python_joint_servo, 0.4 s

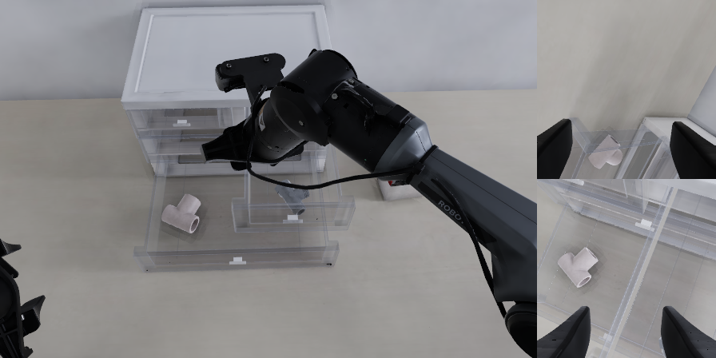R joints 38 112 -110 -5 65 27, 361 45 249, 39 27 -88, 36 -92 -12, 46. L joints 20 46 -29 -14 42 -81, 208 348 190, 60 9 -79, 72 36 59, 67. Camera 12 32 697, 56 -1 -83, -2 -100 0
right.servo_j([0.667, 1.947, -1.928, -0.094, 1.133, 0.469])
right.gripper.move(0.046)
left.servo_j([0.356, 0.804, -0.504, -0.252, 0.737, -1.415])
left.gripper.move(0.067)

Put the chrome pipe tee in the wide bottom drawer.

right.servo_j([0.589, 1.856, -1.811, -0.004, 1.161, 0.301])
right.gripper.move(0.047)
